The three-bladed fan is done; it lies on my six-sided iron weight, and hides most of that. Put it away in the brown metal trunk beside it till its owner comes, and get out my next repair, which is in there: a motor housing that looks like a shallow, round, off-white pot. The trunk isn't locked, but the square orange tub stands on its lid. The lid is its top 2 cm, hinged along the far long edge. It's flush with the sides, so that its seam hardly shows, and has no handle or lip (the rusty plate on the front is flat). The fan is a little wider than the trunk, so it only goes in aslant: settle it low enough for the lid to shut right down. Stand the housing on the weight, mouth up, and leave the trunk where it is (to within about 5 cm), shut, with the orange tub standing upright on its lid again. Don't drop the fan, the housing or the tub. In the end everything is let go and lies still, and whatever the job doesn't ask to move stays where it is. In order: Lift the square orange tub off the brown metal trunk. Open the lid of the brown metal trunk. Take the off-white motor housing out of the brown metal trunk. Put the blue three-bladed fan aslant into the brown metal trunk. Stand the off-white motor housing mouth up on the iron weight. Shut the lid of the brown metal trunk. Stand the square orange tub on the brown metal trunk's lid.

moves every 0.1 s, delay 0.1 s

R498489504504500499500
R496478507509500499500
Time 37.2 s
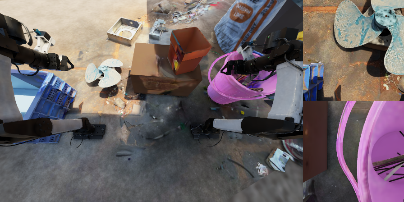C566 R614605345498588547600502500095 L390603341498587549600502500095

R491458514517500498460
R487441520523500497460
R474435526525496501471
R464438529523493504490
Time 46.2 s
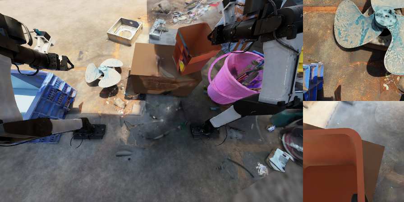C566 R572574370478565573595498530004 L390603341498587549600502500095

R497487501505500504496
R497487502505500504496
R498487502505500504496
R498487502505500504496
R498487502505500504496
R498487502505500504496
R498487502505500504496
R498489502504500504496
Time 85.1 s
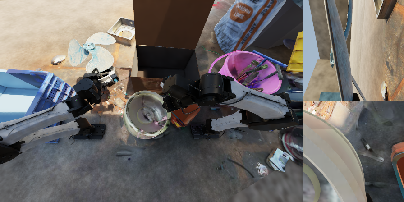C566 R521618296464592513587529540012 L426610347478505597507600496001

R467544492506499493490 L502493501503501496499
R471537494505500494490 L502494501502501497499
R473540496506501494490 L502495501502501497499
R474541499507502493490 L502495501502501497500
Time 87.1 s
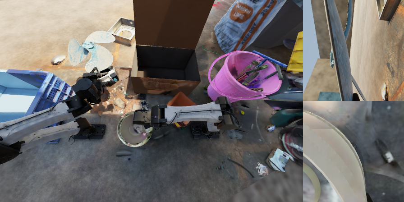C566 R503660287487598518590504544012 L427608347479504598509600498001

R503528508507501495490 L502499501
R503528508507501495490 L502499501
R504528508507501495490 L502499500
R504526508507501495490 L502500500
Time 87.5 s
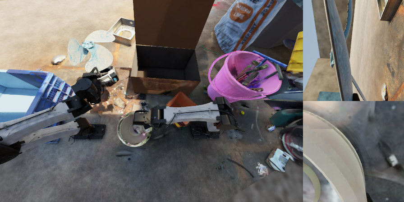C566 R503662287487597518590504544012 L427608347479503598510599499001

R504523508507501495490 L502501500
R504520508507501495490 L502502500
R504519508507501495490 L502502500
R505519508507501495490 L502502500
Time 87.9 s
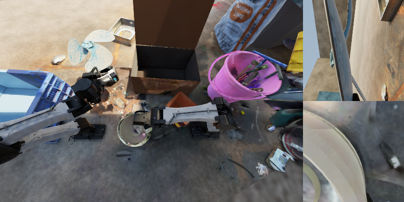C566 R502664287487597518590504544012 L427607347479503598511599500001

R505519508507501495490 L502502500
R505519508507501495490 L502502500
R506519507507501494490 L502502500
R506519507507501494490 L502502500
R506519508507501494490 L501502501
R506519508507501494490 L501502501
R506519508507501494490
R506519508507501494490
R506519508507501494490
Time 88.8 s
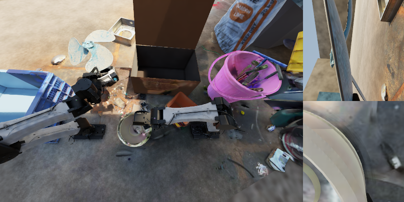C566 R502664287487597519590504544012 L427608347479503598510599499001

R506517507506501495490
R505510506504501497490
R505508506503502497490
R505508506503502497490
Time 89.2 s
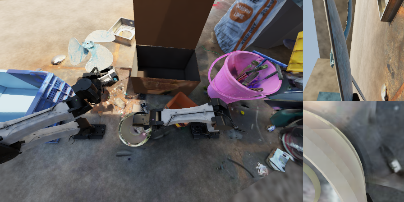C566 R502666287489597521590501544012 L427608347479503598510599499001

R504505505503502497539
R503502504503502497539
R506503503503501496527
R514507503503500492500
R520498503503499489500
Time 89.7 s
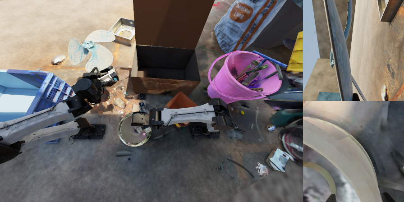C566 R498664287482596522590508542049 L427608347479503598510599499001

R522486504503499488500
R523473505503499489506
R526466505503499490506
R528461505503499490500
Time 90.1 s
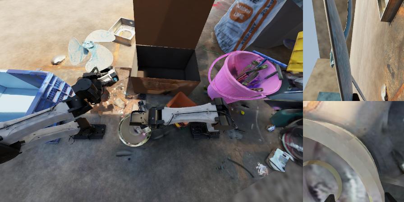C566 R496658287481596522591509542053 L427608347479503598510599499001

R530473505503499489500
R535476509504500491500 L503499498501503499500
R541479514505502493500 L506498496502505499500
R543474517505503496500 L508496495503506498500
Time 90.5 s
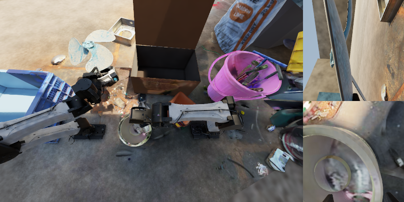C566 R496645288475594523590514542055 L427607347480503598511599499001

R539484515505502494500 L507497495502505499500
R538485518505503495500 L510494493504508498500
R538489521506503495500 L513492491505510497500
R540485523506504497500 L517490489507513497500
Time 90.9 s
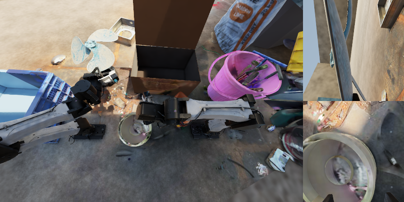C566 R501632290465590526589523540055 L430607346486500599512599501001

R534490519506503496500 L514490492506510497500
R531486518506503498500 L515490492506511497500
R531487519506503498500 L517489491506511497500
R533485522506503499500 L520488489507513496500
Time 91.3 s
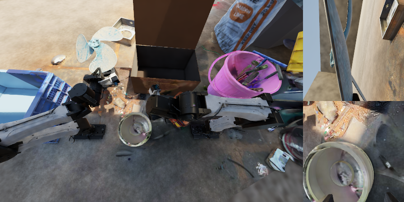C566 R506623294458586530588530537055 L434605344494497600514599504001

R529492519506502497500 L516489491506511497500
R528490518506502498500 L517488491507512497500
R527490519506503498500 L518487490508513496500
R529486522506504500500 L521486489509515496500
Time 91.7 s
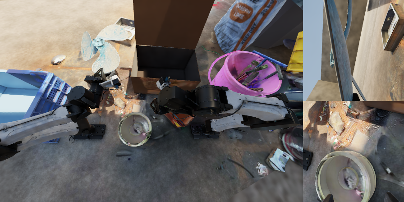C566 R510612298449579534585539535055 L438603341503492600516598507001

R525493518506503497500 L518487490507513496500
R524491517506503498500 L519485490508513496500
R524491517505503498500 L521483489508514495500
R525484521505504500500 L523482487509516495500
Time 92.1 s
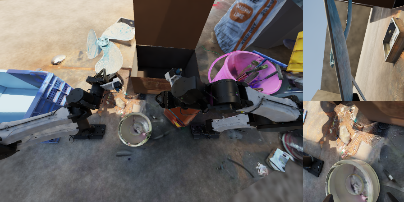C566 R515602303442572539582548533055 L443601339514487598520597510001

R522490517505503498500 L520485490508513496500
R520485516504503500500 L522486489508514496500
R519483516504503500500 L524486489508515496500
R521478520504504502500 L526485487509517496500
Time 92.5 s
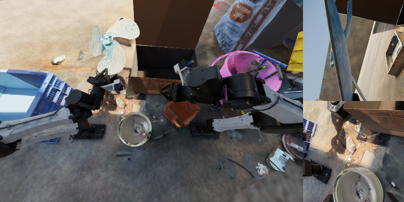C566 R520593308438565544578554530055 L448598337522482596524596513001

R518487514503502500500 L522486489508515496500
R517486512502501500500 L522485488509515495500
R516485512501501501500 L523483487509516495500
R516479516501502503500 L526481485510517494500
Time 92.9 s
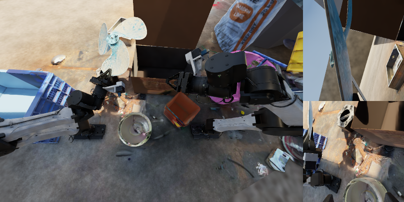C566 R524582313434556550573562528055 L453597336531477592527595514001

R513490511 L521482486509515494500
R512489510500500500500 L521481485509516493500
R511487512499500501500 L520479485510516493500
R513481516498501503500 L522478484511517492500
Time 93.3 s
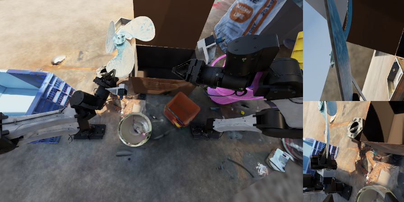C566 R528573317430548553568569526055 L459596335540474588529595515001

R508493511 L517479486509515492500
R505496511497499499500 L517478485509516492500
R503499515495499499500 L517475484510516490500
R505493520495500501500 L518474483510517489500
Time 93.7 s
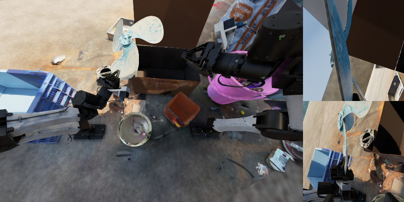C566 R532561321426538556559577525055 L464595333549470582532593516001

R503499514495499499500 L514475484509515490500
R500505510494497498500 L510472484509514490500
R497510510493497497500 L507470485509512489500
R497511512492498496500 L506471487509511489500
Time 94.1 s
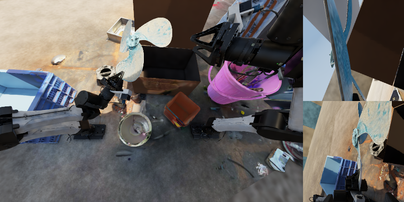C566 R535551327424530558550583524055 L470595330557466575536592515001

R496513511492498496500 L505472488509510490500
R497516509493498495500 L503472489508509490500
R497519508493498494500 L501471489508508490500
R496519508493498494500 L500470490508507489500
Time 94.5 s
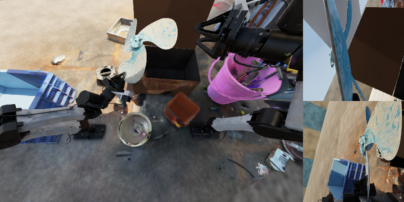C566 R536547329423526558546586523055 L472594329561464570537592514001

R496518509493498494500 L499470491508506489500
R496520509493498494500 L499470491507506490500
R496520509493498494500 L498470491507506490500
R495523507493498493500 L497470491507505490500
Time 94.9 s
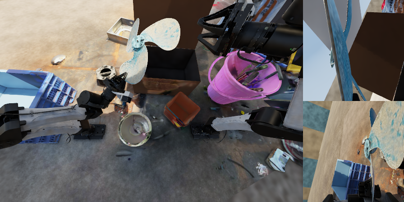C566 R537545330422524557544587522055 L474594329563463568539591514001

R495524506493499492500 L496470492507504490500
R494526506493499491500 L496470493506504490500
R495527506494499491500 L496471493506503490500
R494527506494499491500 L496471493506503491500
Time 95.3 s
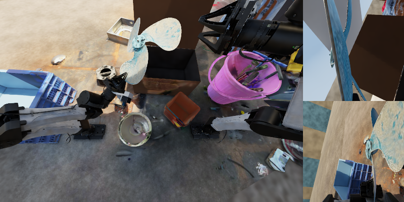C566 R537544330421524557542588522055 L474594328564462567540591514001

R495528506494499491500 L495471493506503491500
R495527506494499491500 L495471493506503491500
R495527506494499491500 L495471493506503491500
R495528506494499491500 L495471493506503491500
R495528506494499491500 L495471493506503491500
R495528506494499491500 L495473493506503491500
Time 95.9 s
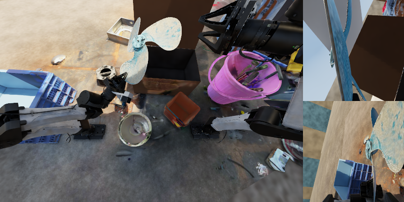C566 R537544330421524557542588522055 L474593328564461566540590514001

R495528506494499491500 L495478494505502492500
R495528506494499491500 L496486496503501495500
R495525506494499492500 L498493498
R496518505496499494500
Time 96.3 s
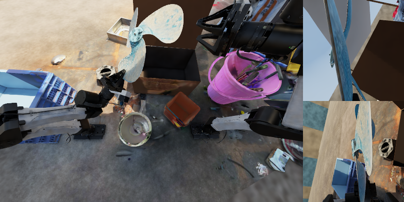C566 R536548331422529556546587519055 L473587327562453563547586518001

R497511503498499496500
R499506501
R500504501
R500504501
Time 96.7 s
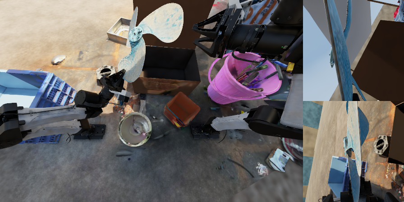C566 R536550332422532555547586517055 L473587327562453563548586518001

R500503501
R500503501 L500502501
R500502500 L501503501
R500502500 L502505501
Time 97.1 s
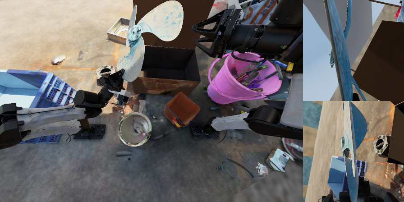C566 R536550332422532554548586517055 L472586326561452563549586518001

R500502500 L502505501
R500502501 L502505501
R491503505500501497495 L502505501
R482503510500501497495 L502505501
R473505517500501497489 L502505501
R469509520500502497491 L501505502
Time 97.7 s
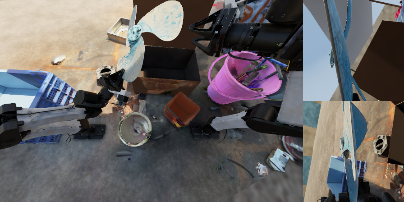C566 R532551334423533554549586517048 L472586326561452563549586518001

R472509520501502498495 L501504502
R475505518 L501504502
R478499518503502502500 L501504501
R477498518504502503500 L501503501
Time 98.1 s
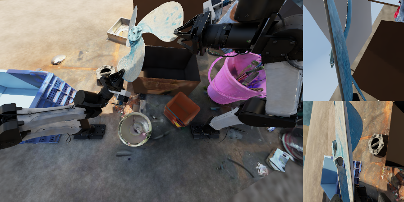C566 R524556339424539553553583515042 L473586327562453563548586518001

R483497514503502503494 L501503501
R489494508503502503494 L501502500
R495492504503502503500 L501502501
R497492502503502503500 L500502501
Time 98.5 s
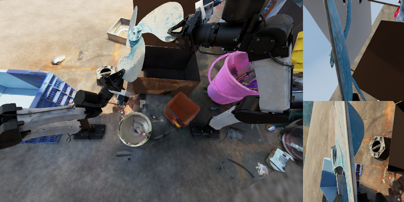C566 R519558343425538554553584515036 L473586327562453563548586518001

R497493502502501502500 L500502501
R497494501 L501502500
R498494501502501502463 L500502500
R498495501502501502463 L500502501
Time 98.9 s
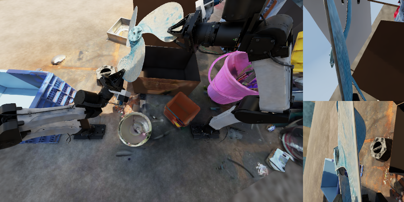C566 R519557343424537554552584516025 L473586327562453563548586518001

R498495501502501502486 L500502501
R499498501 L501503501
R499498501 L501503501
R499498502 L501503501
R499498502 L501503501
R499498501 L501503501
R499498502 L501503501
R499498502 L501503501
R499489501504501502497 L503511503498499504540
R500480501506501505497 L506519505496499507540
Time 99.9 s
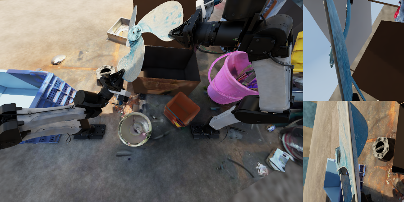C566 R519557343424537554551585514003 L472585326561451562549585518015

R499469500509501509497 L509531508493499510534
R500454499513501514497 L513544511489499514510
R500453499514501514497 L505550504489499514505
R500452499514500514497 L500555498489499514500
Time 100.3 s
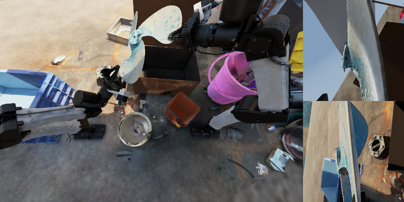C566 R519559343425539553553584512003 L472584326560449562550584520049

R500452499514500514497 L495559494489498514500
R502451500514501514497 L499556498489498514500
R502451501514502514497 L500555501489498515500
R503451501514502514497 L501555503489497515500
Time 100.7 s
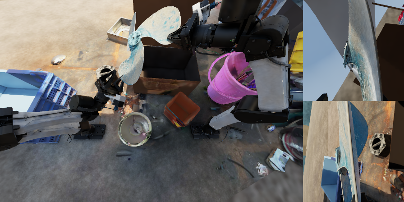C566 R518559342424540552553584513003 L468586321561449560551584520050

R503451502514502514497 L500556502488497515500
R503451502514502514497 L502555504488497515500
R503451502514502514497 L503555505488497515500
R503451502514502514497 L504555506488497515500
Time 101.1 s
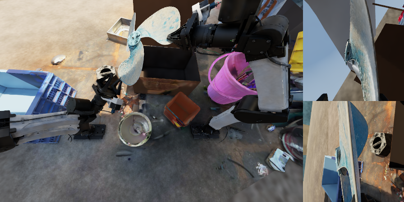C566 R518559342424540551552584512003 L465588319561449560551584520050

R503451502514502514497 L505556506488497515500
R503451502514502514497 L505555506489497515500
R503451502514502514497 L506554507489497516500
R502450502514502514497 L509554509488497517500
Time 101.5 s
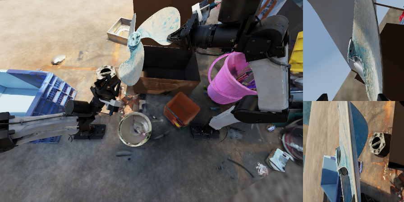C566 R518560342424540552553584513003 L463588317560447560553583520050

R501450501514502515497 L512555511488497518500
R500452501513501515497 L515558512487498519500
R499456501511501514497 L516560513487498519500
R499456501511500515497 L516560513487498519500
